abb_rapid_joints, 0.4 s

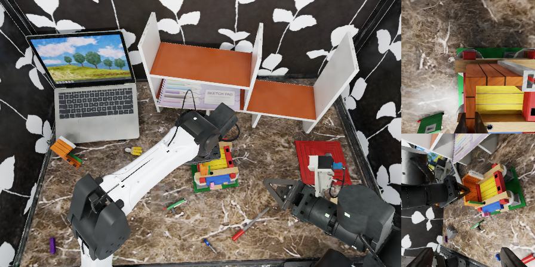R joints 39 34 46 -39 -4 63, 183 -139 270, 64 60 -47, -3 -60 -80, 72. L joints -45 116 104 -69 -12 -51, 328 30 144, 27 2 -96, 12 -99 1, 7. Camera 22 40 818, 49 -2 -87, -3 -100 1
T_ROB_R: MoveAbsJ [39.5,34.4,46.1,-39.3,-3.6,63.3], vmax, fine, tool0;
T_ROB_R: g_MoveTo 72.5;
T_ROB_L: MoveAbsJ [-45.2,115.7,104.5,-69.1,-12.4,-50.6], vmax, fine, tool0;
T_ROB_L: g_MoveTo 6.9;

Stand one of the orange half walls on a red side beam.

T_ROB_R: g_MoveTo 73.4;
T_ROB_L: MoveAbsJ [-45.2,115.7,104.4,-69.0,-12.4,-50.6], vmax, fine, tool0;
T_ROB_L: g_MoveTo 19.8;
